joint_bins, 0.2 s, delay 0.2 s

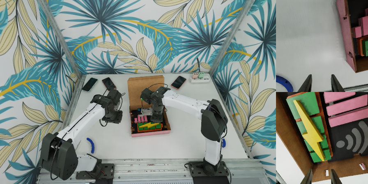R joints 47 111 93 -72 2 -33, 255 -40 106, 0 -2 -100, 99 -17 0, 28. L joints -24 77 61 -62 -1 -14, 243 200 134, 18 -7 -98, -17 -98 4, 31. Camera -128 65 859, 62 0 -78, -2 -100 -2

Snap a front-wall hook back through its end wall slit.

116 119 117 131 127 181 57 115 155 148 123 132 104 48
